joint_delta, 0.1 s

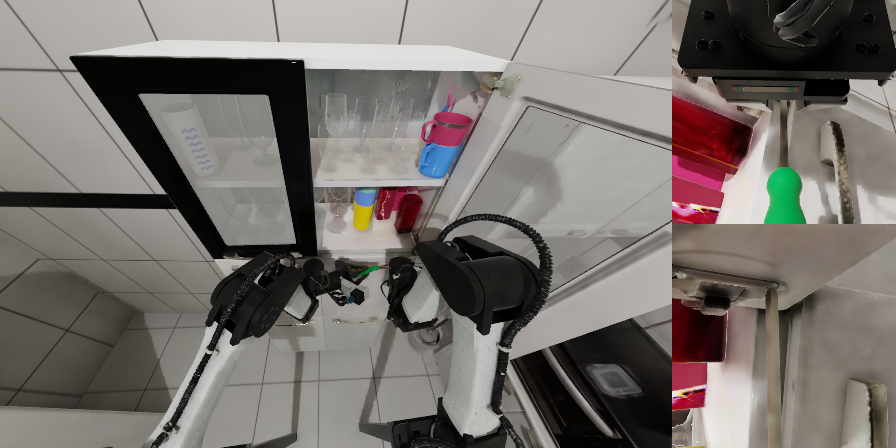R joints 4 122 29 68 28 87, 413 -292 9, 83 -42 -37, -43 -7 -90, 20. L joints -35 149 68 77 41 65, 386 -160 11, 25 -97 -5, -46 -7 -89, 19. Camera 54 -21 582, 69 -9 -72, -11 -99 2

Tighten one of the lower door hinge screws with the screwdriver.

R500500500500500500501 L497507510514510817481
